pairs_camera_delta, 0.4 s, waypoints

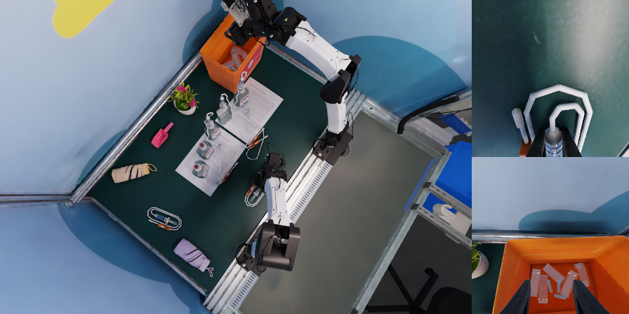R -19 -472 734, -64 -37 67, 59 -79 14, 40. L 120 133 918, -7 26 96, 80 59 -10, 17. Camera 941, 0 -18 -98

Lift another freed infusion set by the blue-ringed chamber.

R: position x=+0 y=+1 z=+4 rotation rx=-0.3 ry=+0.3 rz=-0.1 grip=-1 | L: position x=-4 y=-6 z=-47 rotation rx=+4.8 ry=+4.4 rz=-11.1 grip=-17
